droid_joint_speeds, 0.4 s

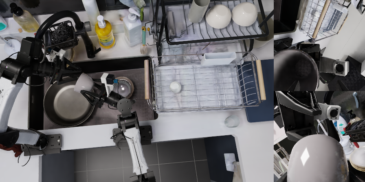R joints 9 24 16 23 -50 44, 185 -70 498, 49 85 17, 78 -35 -52, 72. L joints -27 88 103 -75 53 -60, 225 -37 551, -9 -85 -52, 33 -52 79, 50. Camera -105 -261 1447, 26 -1 -97, -9 -100 -2

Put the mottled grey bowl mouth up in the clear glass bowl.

[0.00, 0.00, 0.00, 0.00, 0.00, 0.00, 0.67, -0.13, -0.05, -0.19, 0.27, -0.07, -0.17, 0.47]
